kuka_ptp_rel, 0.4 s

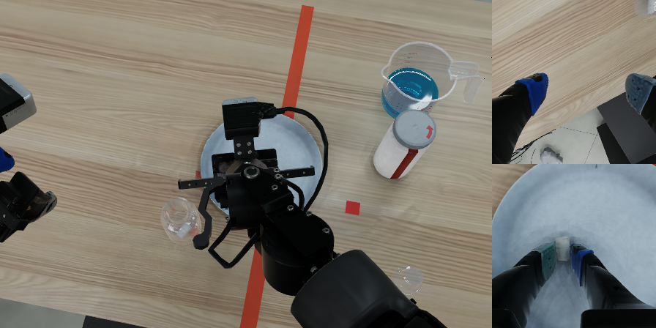R joints 21 -6 -48 48 23 -26 -30, 317 39 15, 53 14 -84, 26 -97 0, 11. L joints -14 -89 53 107 -74 -10 32, 207 257 152, 25 -26 -93, -52 -85 9, 66. Camera 57 -6 656, 38 6 -92, 15 -99 0

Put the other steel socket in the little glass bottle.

R: PTP_REL {A1 -0.32, A2 2.99, A3 -1.22, A4 6.54, A5 -0.75, A6 1.39, A7 -4.86}
R: GRIP(0.0)
L: GRIP(64.5)
